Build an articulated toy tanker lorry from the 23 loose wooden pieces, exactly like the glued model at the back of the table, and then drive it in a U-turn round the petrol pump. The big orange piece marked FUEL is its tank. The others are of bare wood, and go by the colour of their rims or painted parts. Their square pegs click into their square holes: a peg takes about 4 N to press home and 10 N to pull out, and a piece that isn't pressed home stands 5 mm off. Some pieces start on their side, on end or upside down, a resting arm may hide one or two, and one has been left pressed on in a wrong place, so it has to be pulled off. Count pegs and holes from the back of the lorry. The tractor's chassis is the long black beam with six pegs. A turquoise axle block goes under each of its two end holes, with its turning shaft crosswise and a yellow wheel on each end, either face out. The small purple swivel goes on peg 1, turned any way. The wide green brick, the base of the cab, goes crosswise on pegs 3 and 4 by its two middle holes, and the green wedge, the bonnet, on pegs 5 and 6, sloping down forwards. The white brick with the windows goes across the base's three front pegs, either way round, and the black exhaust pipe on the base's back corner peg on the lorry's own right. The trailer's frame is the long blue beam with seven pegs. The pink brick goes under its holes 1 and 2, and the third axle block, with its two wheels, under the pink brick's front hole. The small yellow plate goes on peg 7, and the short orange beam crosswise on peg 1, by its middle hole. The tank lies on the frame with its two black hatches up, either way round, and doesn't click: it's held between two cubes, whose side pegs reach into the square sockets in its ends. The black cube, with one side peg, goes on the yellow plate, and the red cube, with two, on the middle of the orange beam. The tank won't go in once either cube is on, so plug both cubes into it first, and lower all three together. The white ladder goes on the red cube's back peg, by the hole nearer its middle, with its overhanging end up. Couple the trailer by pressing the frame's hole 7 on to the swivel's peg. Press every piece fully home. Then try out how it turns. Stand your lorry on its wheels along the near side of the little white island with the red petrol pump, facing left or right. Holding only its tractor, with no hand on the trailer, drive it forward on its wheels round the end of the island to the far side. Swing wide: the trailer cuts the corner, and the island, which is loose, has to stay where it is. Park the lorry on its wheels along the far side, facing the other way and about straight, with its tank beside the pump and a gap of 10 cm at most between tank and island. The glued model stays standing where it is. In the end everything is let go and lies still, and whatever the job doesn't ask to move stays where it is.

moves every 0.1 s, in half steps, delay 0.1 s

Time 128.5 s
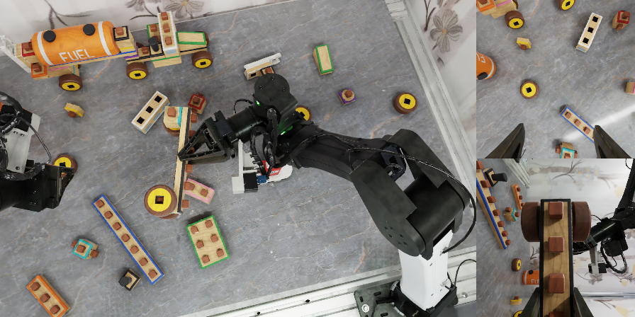C574 R476647294413499451501400500031 L419646290510587548598498483071

L437586538501460504500
L439592536501460504500
L439592534503462505500
L446586531503466505500
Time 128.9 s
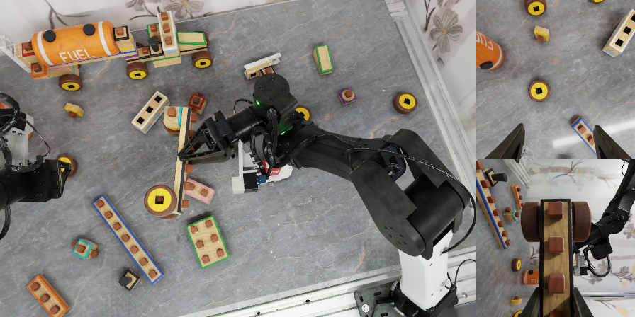C574 R476647294413499451501400500031 L411657293503587549600498499071

L453582529503470505500
L460574526503474505500
L465570521503476505500
L470564518501480504500
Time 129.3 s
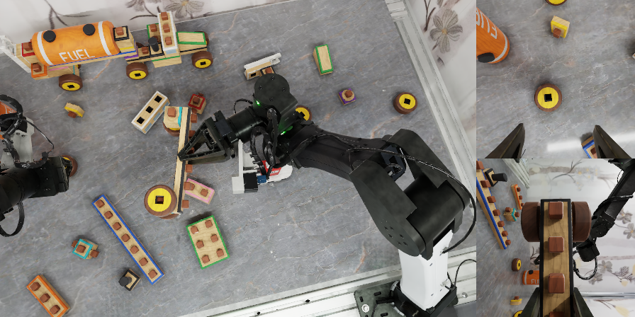C574 R476647294413499451501400500031 L407668296497587549599498511071

L474556515501482504500
L479550512501484504500
L482546508501486504500
L485542505499488504500
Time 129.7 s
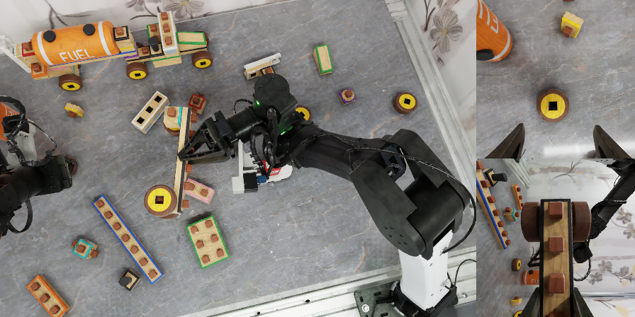C574 R476647294413499451501400500031 L404674298494586550599498516071

L487542505497490503500
L489542504497492503500
L491544502495494503500
L491544502495494503500
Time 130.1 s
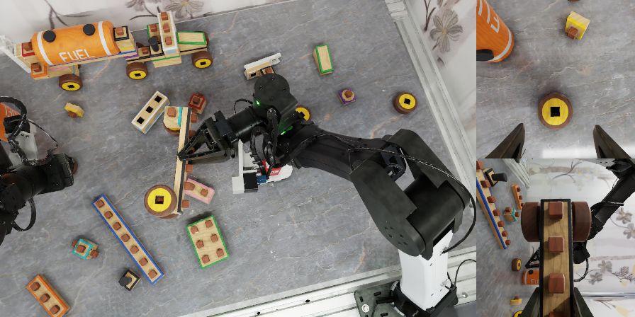C574 R476647294413499451501400500031 L403676299492586551598498518071

L492538500495494503500
L492532498497494503500
L495528497497494503500
L495528495495494503500
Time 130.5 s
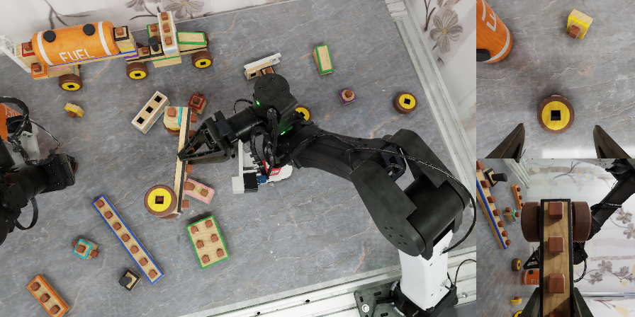C574 R476647294413499451501400500031 L403678300492586551598498518071

L495526495495494503500
L495526495495494503500
L497524495495496503500
L498518498
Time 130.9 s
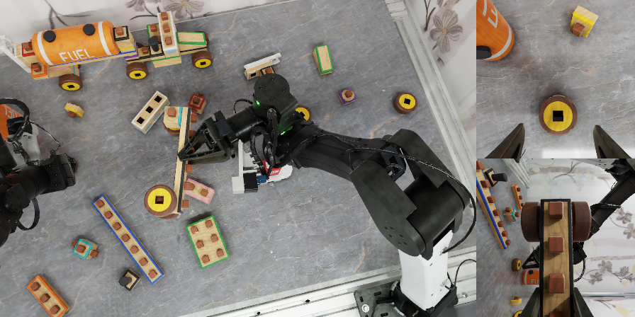C574 R476647294413499451501400500031 L402679299491586550598499520071

L498508500
hold
hold
hold
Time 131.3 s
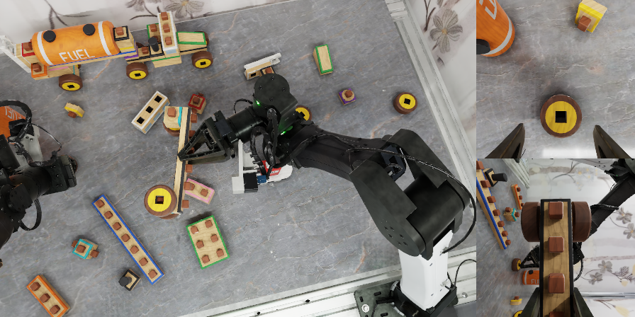C574 R476647294413499451501400500031 L402681299489587549598500522071

hold
L503514503
L503524507
L503526507
L502526509
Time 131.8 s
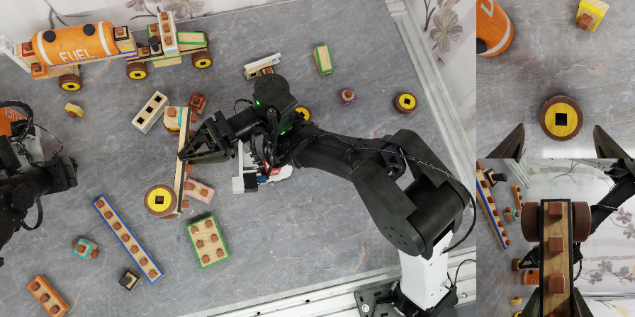C574 R476647294413499451501400500031 L402683299489587549598500521071

L502518511
L501516513
L502516511
L500516508
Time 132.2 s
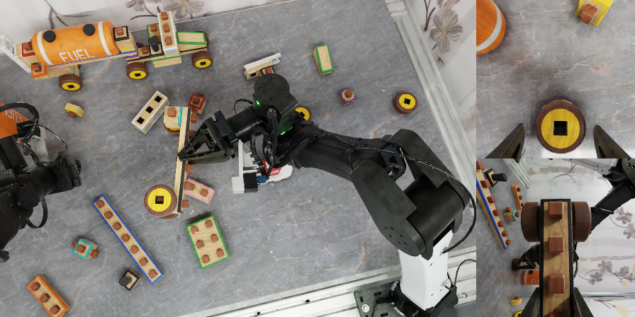C574 R476647294413499451501400500031 L402687300490587548598500521071

L500516508
L501512506
L501508504
L503504505
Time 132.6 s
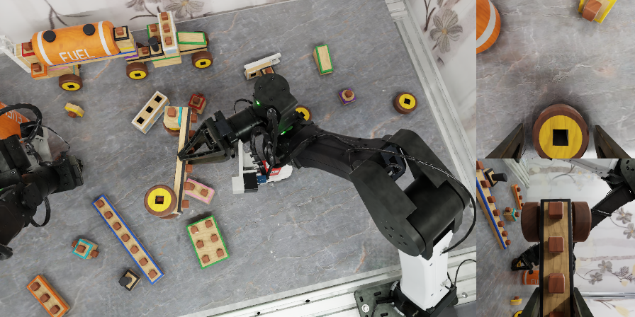C574 R476647294413499451501400500031 L402689301490587549598500521071

L503502503
hold
hold
hold
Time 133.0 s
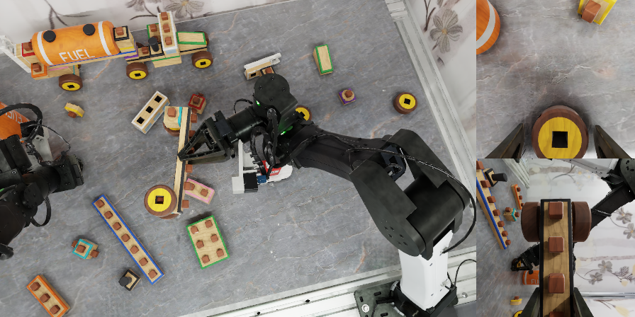C574 R476647294413499451501400500031 L402689301489587549598500521071

L502502500500500500460
L500502500500500500460
L500502500500500500460
L500500500500500500460
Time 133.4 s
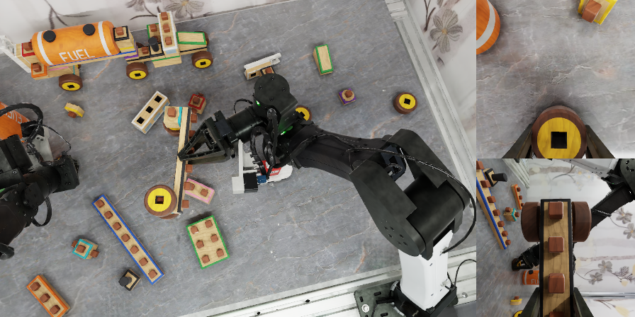C574 R476647294413499451501400500031 L402689301489586549598500522051

L500502500500500500460
L500500500500500500460
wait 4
R502500492500504500490 L500484500
R503500484500510500490 L500468500
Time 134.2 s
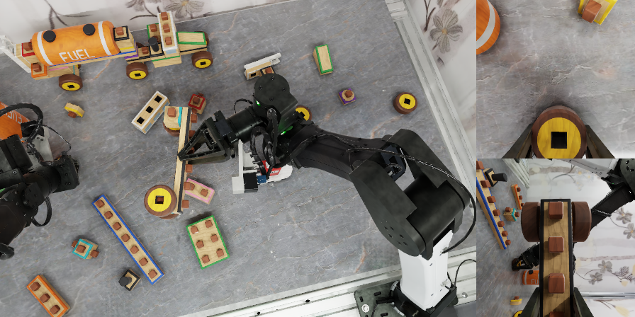C574 R476647294413499451501400500031 L402689301489586549598500522051

R505498475500520502490 L507438497498508500490
R504484474505528505490 L513410495498514500490
R496474481509524508490 L513410499502514500490
R492470482510526508490 L522396501504520501490
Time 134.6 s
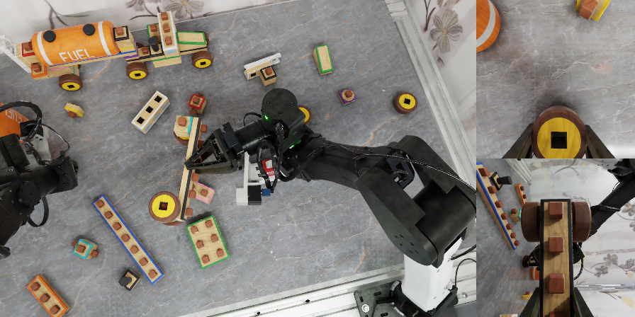C574 R479651290409501458497400504031 L402686300490588547598500520051

R493474486509530508490 L534398495502526498490
R498480481507534508490 L543392491500530498490
R496478481509536508490 L550386486502536498490
R495474485509538508490 L555384483502538498490
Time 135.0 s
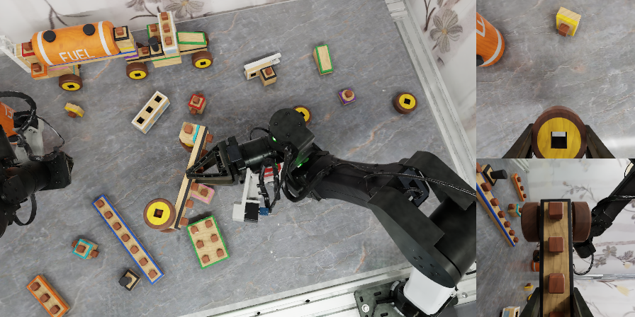C574 R479651286405502470497400504031 L406674300495588547599501510051

R497472487508538510490 L560392478500540498490
R496470489510542510490 L565396475500542498490
R498472489510544510490 L569400472500544498490
R497470493510540512490 L566408471500542498490
